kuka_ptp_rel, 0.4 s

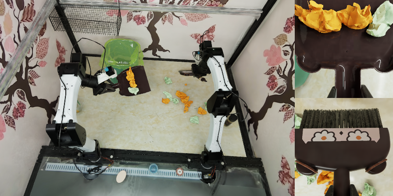R joints 6 129 135 -82 -1 -2, 478 -256 175, 22 4 -97, 14 -99 -1, 21. L joints 7 83 92 -85 47 75, 278 212 294, 23 -70 -68, -96 -29 -3, 29. Camera -177 28 983, 51 1 -86, 5 -100 2

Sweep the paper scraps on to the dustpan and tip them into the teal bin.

R: PTP_REL {A1 -0.22, A2 0.14, A3 0.25, A4 -0.06, A5 -0.10, A6 -0.23}
R: GRIP(0.0)
L: PTP_REL {A1 -0.24, A2 0.73, A3 0.63, A4 -1.94, A5 -0.97, A6 -0.09}
L: GRIP(0.0)
